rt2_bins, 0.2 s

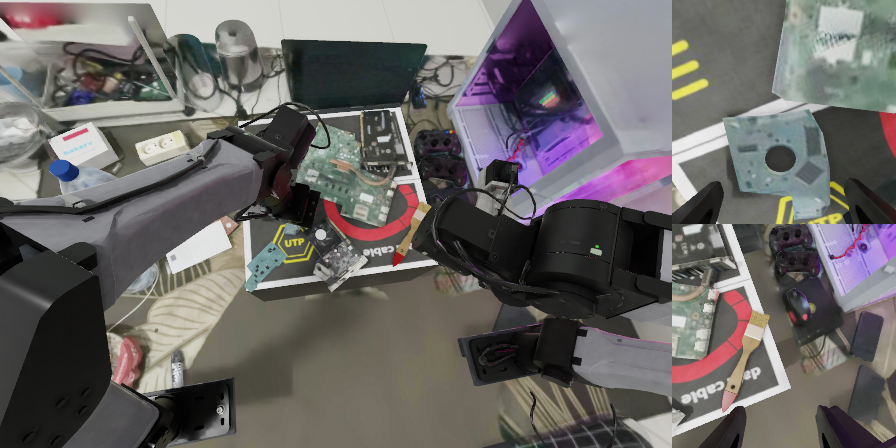R 197 -188 136, 47 -27 -84, -36 -93 10, 51. L 323 92 27, 17 -8 -98, -36 -93 2, 87. Camera 91 65 565, 33 -12 -94, -15 -99 7

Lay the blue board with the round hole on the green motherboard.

0 124 152 101 125 121 110 116 129 128 126 128 128 131 12
